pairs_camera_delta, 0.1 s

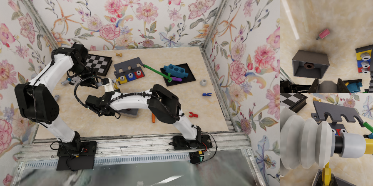R -124 -13 832, 13 -50 86, 93 -24 -29, 10. L -240 -44 821, 32 48 81, -4 -85 52, 27. Camera 834, -3 -53 -85

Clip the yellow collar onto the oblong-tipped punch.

R: position x=-2 y=-9 z=-9 rotation rx=+0.8 ry=-2.1 rz=+2.4 grip=-10 | L: position x=+0 y=+0 z=+0 rotation rx=-0.1 ry=+0.0 rz=+0.0 grip=-27
